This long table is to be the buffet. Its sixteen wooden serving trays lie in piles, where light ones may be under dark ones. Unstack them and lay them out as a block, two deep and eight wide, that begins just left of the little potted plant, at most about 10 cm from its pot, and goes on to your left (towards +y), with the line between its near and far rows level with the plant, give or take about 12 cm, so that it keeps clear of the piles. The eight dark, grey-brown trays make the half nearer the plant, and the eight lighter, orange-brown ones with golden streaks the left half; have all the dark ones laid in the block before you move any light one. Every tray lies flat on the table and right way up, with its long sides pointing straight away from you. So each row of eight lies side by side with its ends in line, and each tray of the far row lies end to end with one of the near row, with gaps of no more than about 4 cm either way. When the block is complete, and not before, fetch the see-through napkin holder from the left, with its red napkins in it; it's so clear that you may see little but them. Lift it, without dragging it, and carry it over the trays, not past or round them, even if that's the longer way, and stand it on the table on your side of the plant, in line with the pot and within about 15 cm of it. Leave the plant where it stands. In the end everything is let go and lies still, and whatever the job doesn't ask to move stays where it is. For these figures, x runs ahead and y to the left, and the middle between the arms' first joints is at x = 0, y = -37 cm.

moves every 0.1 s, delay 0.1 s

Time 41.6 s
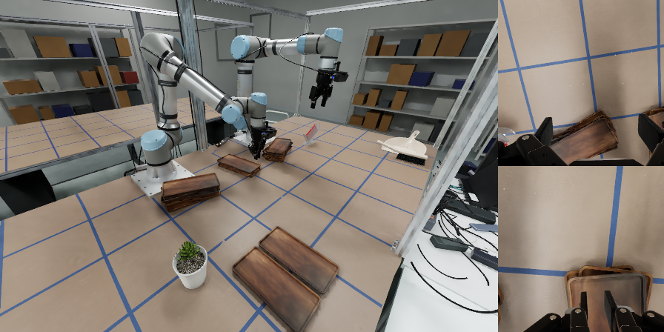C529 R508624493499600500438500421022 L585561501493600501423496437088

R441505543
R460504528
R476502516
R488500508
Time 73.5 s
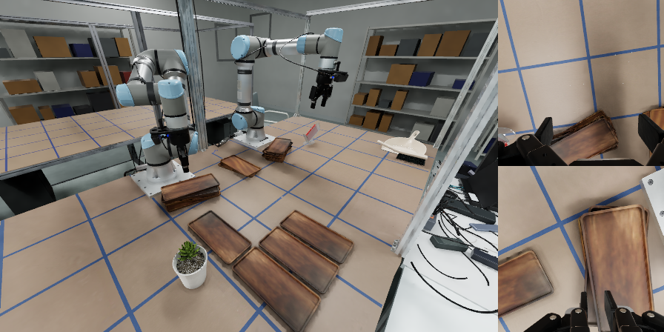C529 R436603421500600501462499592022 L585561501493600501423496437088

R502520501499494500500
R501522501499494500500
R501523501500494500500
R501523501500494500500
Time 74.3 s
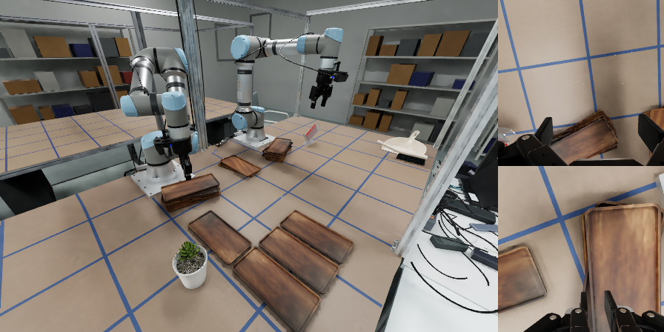C529 R436613422500600500454500589022 L585561501493600501423496437088

R501523501500496500500
R501523501500497500500
R501524500
R501524500
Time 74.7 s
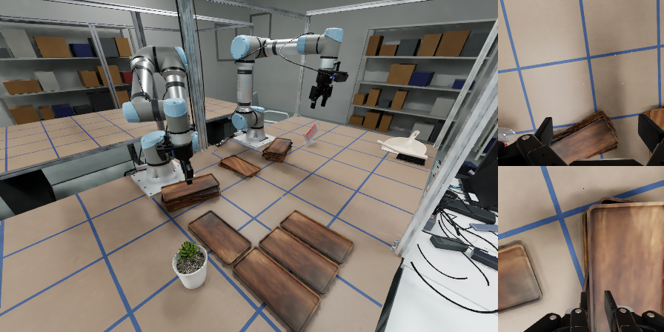C529 R436618422500600500451500587022 L585561501493600501423496437088

R501523500500498500500
R501518500
R501517500
R501516500
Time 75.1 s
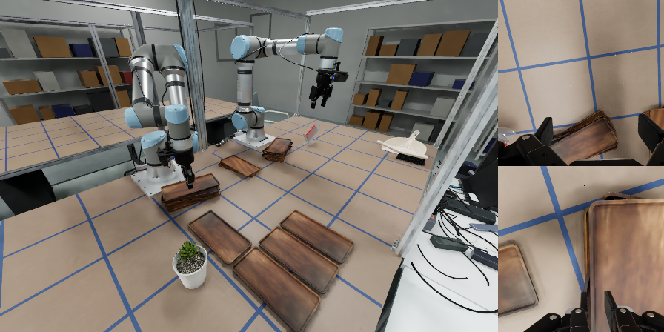C529 R436624422500600500450500586022 L585561501493600501423496437088

R500514500
R500514500
R500514500
R500511500
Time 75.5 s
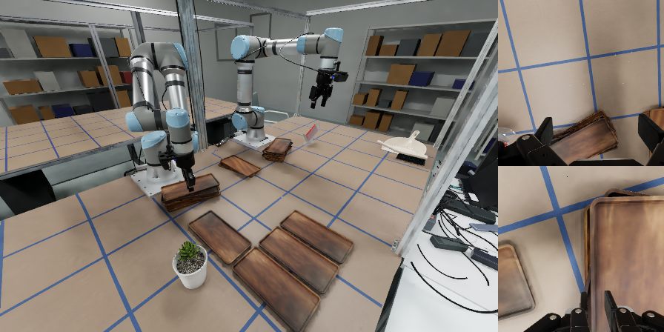C529 R436627423500600500449500586022 L585561501493600501423496437088

R500510500
R500509500
R500507499
R500506499
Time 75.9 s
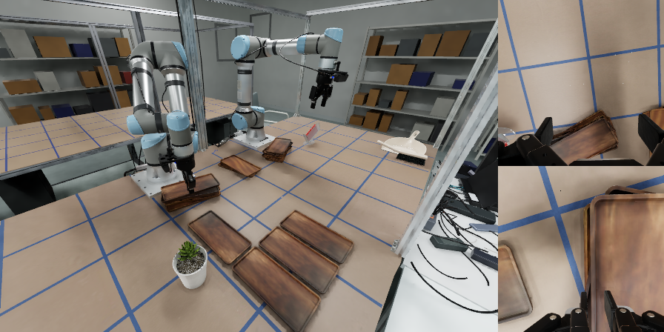C529 R436630423500600500449500586022 L585561501493600501423496437088

R500504499500500500478
R500503499500500500478
R500501500500500500478
R501501500
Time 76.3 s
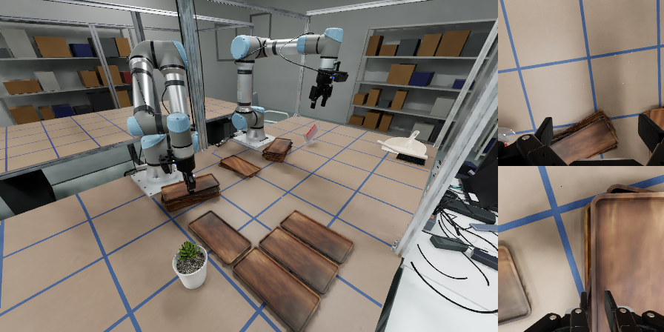C529 R436631423500600500449500586018 L585561501493600501423496437088

R501498500500500500487
R501496500500500500494
R500490500500500500494
R500484499499500500494
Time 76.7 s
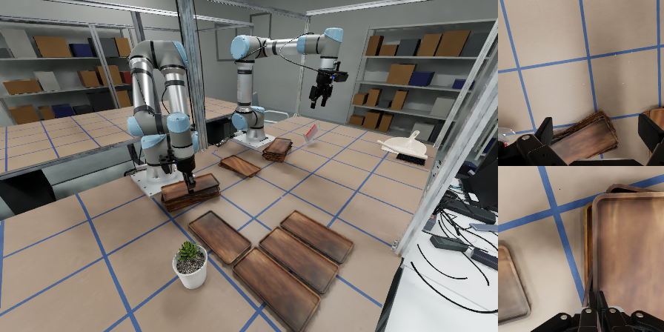C529 R436631423500600501449499586006 L585561501493600501423496437088

R500479498
R500483498
R500487499
R500492499
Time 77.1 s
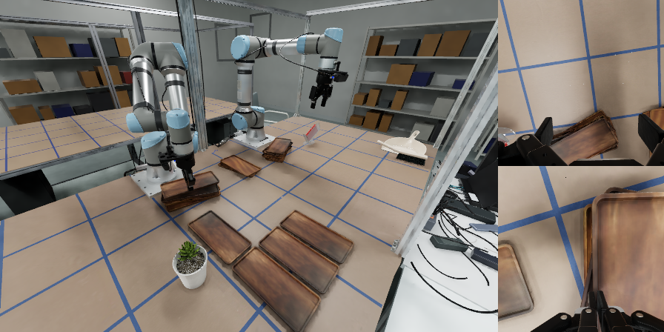C529 R436627423500600500449500586006 L585561501493600501423496437088

R500495499
R500497499
R500498499
R500498499
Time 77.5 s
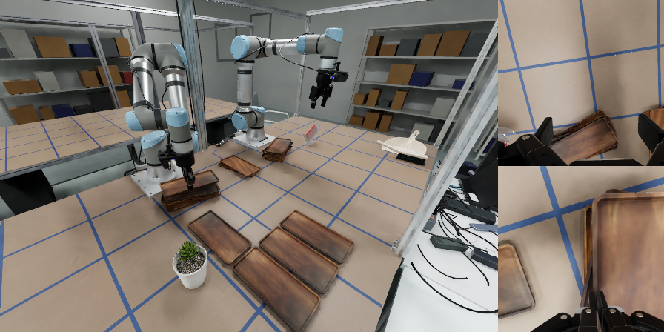C529 R436626423500600500449500586006 L585561501493600501423496437088

hold
hold
hold
hold
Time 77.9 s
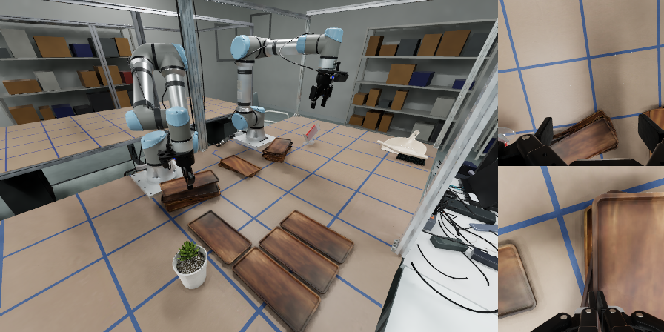C529 R436626423500600500449500586006 L585561501493600501423496437088

hold
R502500499501498500494
R505498496501494500494
R511496492501488500494
R518493488500481500494
R526490484500473500494
R535488479500465500494
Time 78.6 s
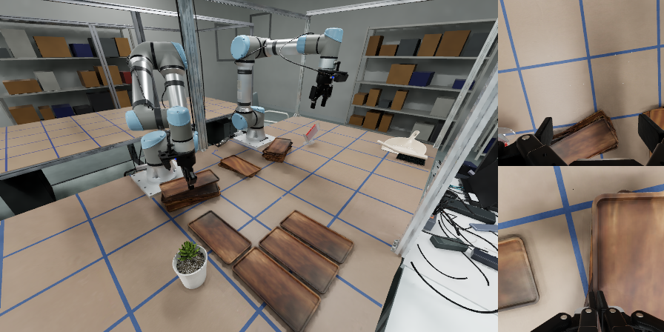C529 R439625421500600500442500581006 L585561501493600501423496437088

R543487476500458500494
R551488473500452500494
R559489472500447500494
R567492473500443500494
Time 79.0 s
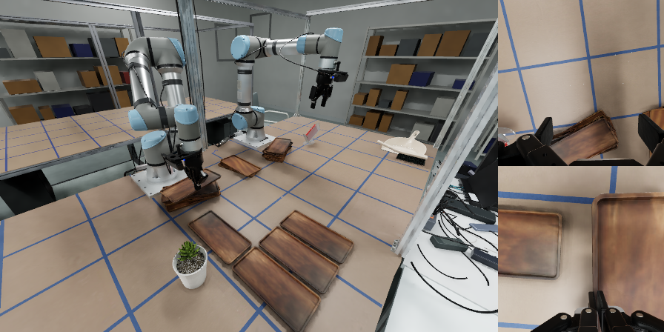C529 R448621415500600500419500558006 L585561501493600501423496437088

R573495475500441500494
R579498478500439500494
R582502482500439500494
R584506486500440500494
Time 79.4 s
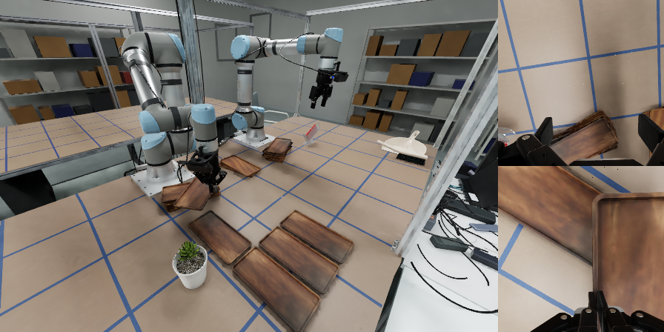C529 R465620409500600500401500513006 L585561501493600501423496437088

R584509491500442500494
R581512495500445500494
R576514499500449500494
R569515503500454500494
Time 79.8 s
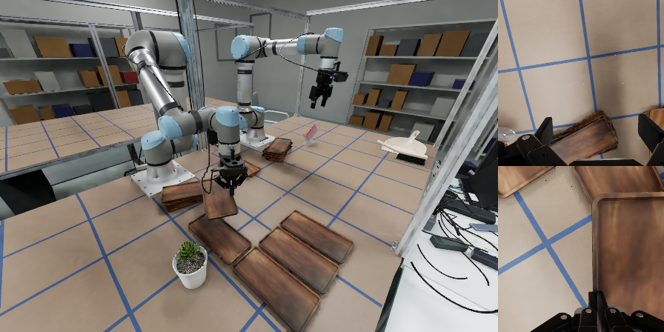C529 R485621407500600500406500465006 L585561501493600501423496437088

R560514505500460500494
R549513505500468500494
R536510505500477500494
R523507503500485500494
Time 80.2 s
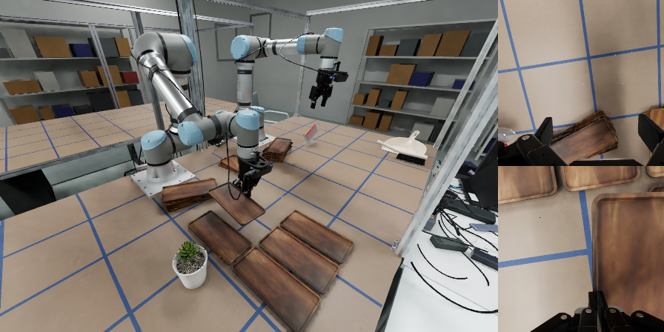C529 R500624408500600500424500435006 L585561501493600501423496437088

R513505502500491500494
R507503501500495500494
R503502500
R502501500
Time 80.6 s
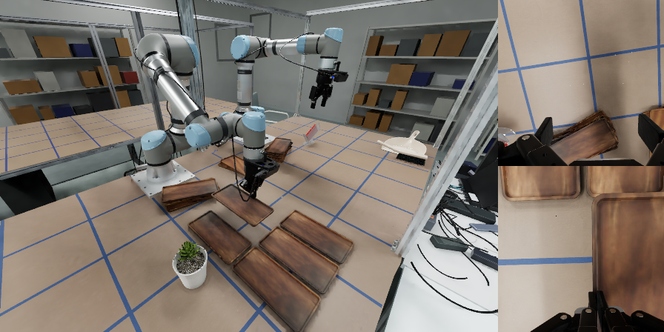C529 R504626408500600500431500428006 L585561501493600501423496437088

hold
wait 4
R500506500
R500511500
R499517500
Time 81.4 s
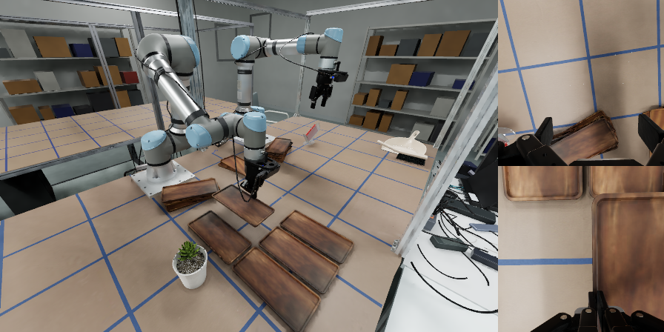C529 R505626408500600500431500427006 L585561501493600501423496437088

R499521501
R498523501
R499523501
R499524501
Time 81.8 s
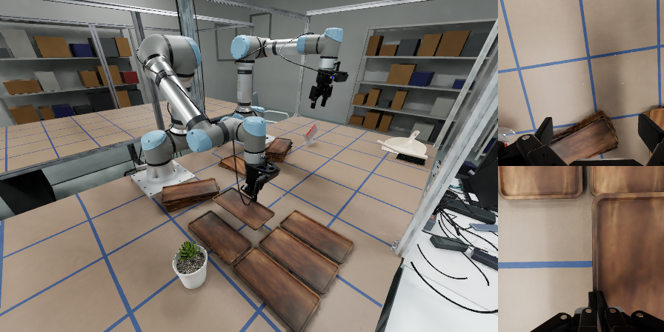C529 R505630408500600500431500427006 L585561501493600501423496437088

R499523501
R499518501
R499518501
R499517501
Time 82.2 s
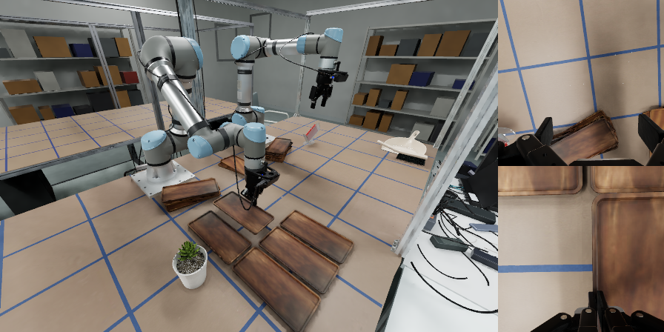C529 R505636408500600500431500427006 L585561501493600501423496437088

R499515501
R498515501
R498515501
R498512501
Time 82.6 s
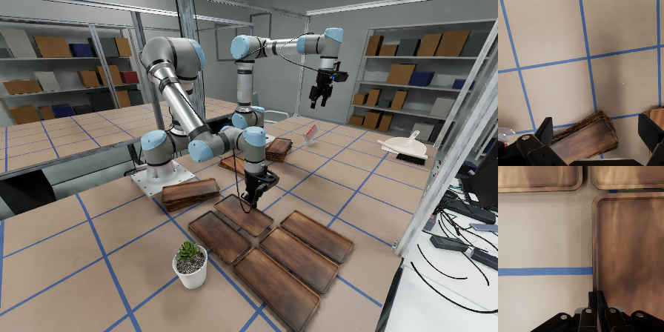C529 R505639408500600500431500427006 L585561501493600501423496437088

R499511501
R499510501
R499508501
R499507501
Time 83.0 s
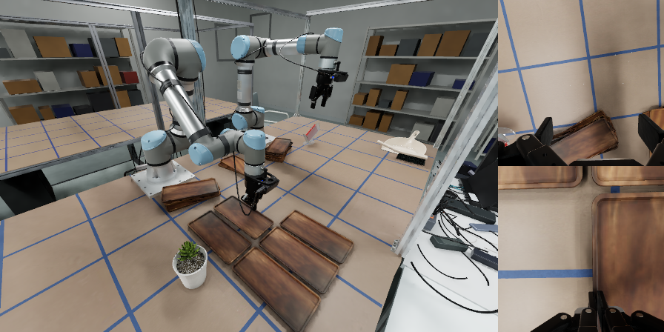C529 R505642408500600500431500427006 L585561501493600501423496437088

R499505501500501500516
R499504501500501500516
R499502501500500500516
R499502501500500500516
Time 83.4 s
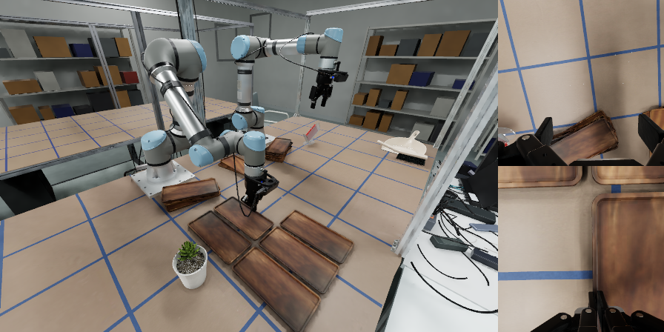C529 R505643408500600500431500428008 L585561501493600501423496437088

R499499501500500500512
R498497501
R499491501
R499485501
R499480500
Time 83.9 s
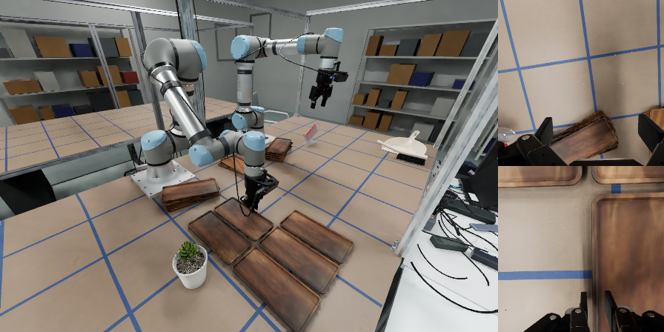C529 R505643408500600500431500428022 L585561501493600501423496437088

R500482500
R500487499
R500492499
R500495499
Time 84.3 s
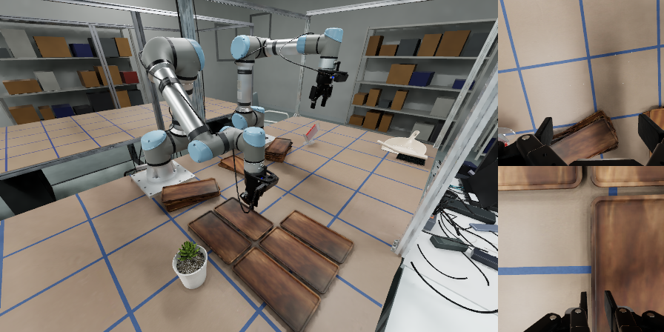C529 R505639409500600500431500428022 L585561501493600501423496437088

R500497500
R500497500
R500498500
hold
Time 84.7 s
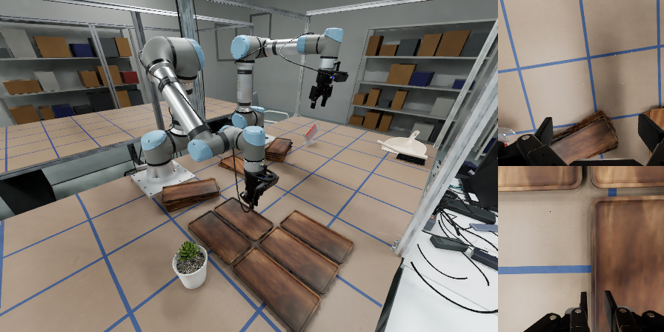C529 R505638409500600500431500428022 L585561501493600501423496437088

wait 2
R498499499500501500500
R493494497501505500500
R484487495501511500500
R474479493501519500500
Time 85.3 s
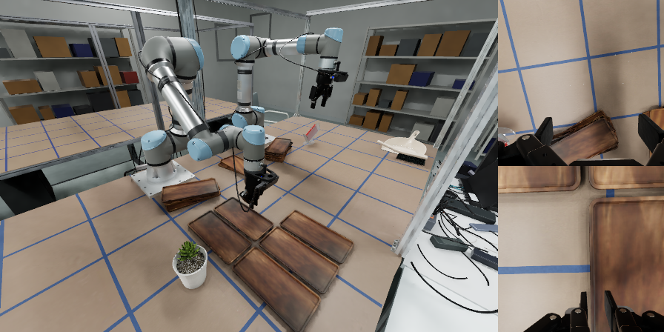C529 R504637408500600500430500429022 L585561501493600501423496437088

R462472493501527501500
R452465492500535501500
R442460493500542501500
R433456495500547500500
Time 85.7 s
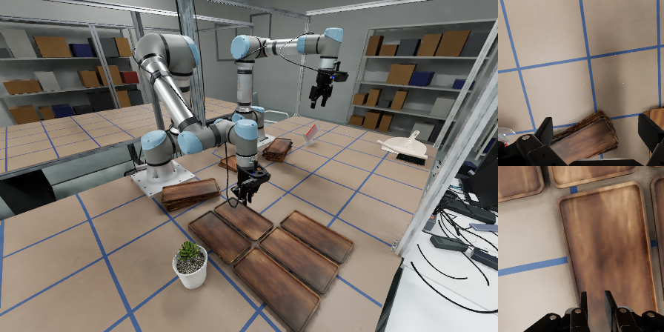C529 R496630406500600500417500444022 L585561501493600501423496437088

R426455499500552500500
R421455504500556500500
R419458510500559500500
R418461515501561500500
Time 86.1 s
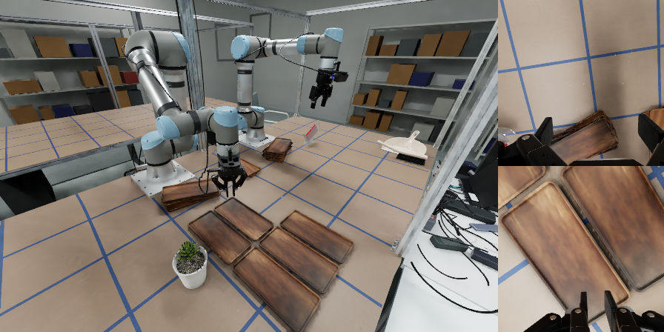C529 R479619405500600500401500483022 L585561501493600501423496437088

R420466520501562500500
R423471525501562500500
R427476528500561500500
R433482531500558500500
